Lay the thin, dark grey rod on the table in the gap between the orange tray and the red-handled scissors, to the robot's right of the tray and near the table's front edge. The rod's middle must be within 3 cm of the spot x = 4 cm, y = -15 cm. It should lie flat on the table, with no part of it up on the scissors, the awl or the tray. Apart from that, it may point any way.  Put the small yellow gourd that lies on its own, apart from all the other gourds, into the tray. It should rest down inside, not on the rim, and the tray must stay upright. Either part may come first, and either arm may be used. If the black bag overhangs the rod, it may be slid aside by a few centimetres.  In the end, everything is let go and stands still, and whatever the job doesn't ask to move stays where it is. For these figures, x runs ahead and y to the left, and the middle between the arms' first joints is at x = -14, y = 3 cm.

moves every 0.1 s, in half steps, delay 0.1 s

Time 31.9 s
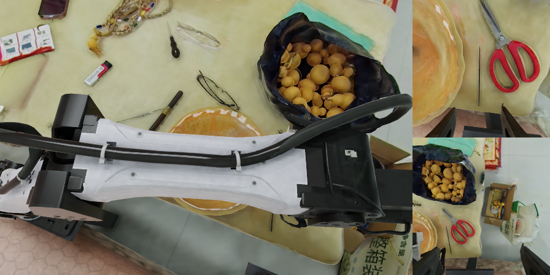C567 R578568284518588544592501460092 L532620274509598520598494483049

hold
hold
hold
hold
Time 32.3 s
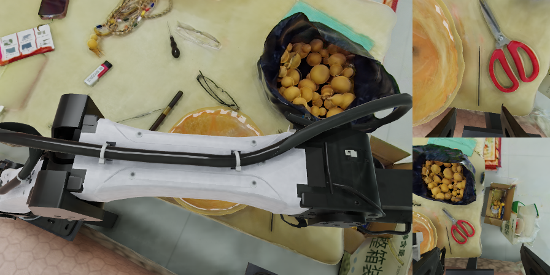C567 R578568284518588544592501460092 L532620274510598520598494483049

hold
hold
hold
hold
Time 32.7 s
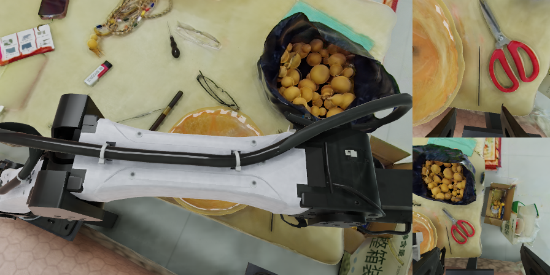C567 R578568284518588544592501460092 L532620274509598520598494483049

done
